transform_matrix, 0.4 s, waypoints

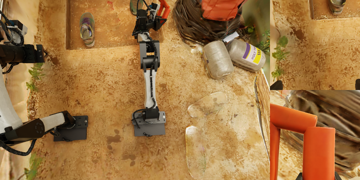R 621 -362 104, 42 -90 -10, -81 -42 41, 36. L 279 273 312, 48 -1 -88, -2 -100 0, 94. Camera -36 -118 853, 25 -4 -97, -6 -100 3
right matrix: 0.413 -0.806 0.424 0.621 0.098 -0.424 -0.900 -0.362 0.905 0.414 -0.096 0.104; gripper: 0.036
left matrix: 0.879 -0.021 0.476 0.279 -0.019 -1.000 -0.009 0.273 0.477 -0.001 -0.879 0.312; gripper: 0.094

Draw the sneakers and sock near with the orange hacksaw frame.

right matrix: 0.387 -0.770 0.508 0.647 0.114 -0.506 -0.855 -0.337 0.915 0.389 -0.108 0.084; gripper: 0.000
left matrix: 0.879 -0.021 0.477 0.279 -0.019 -1.000 -0.009 0.273 0.477 -0.001 -0.879 0.312
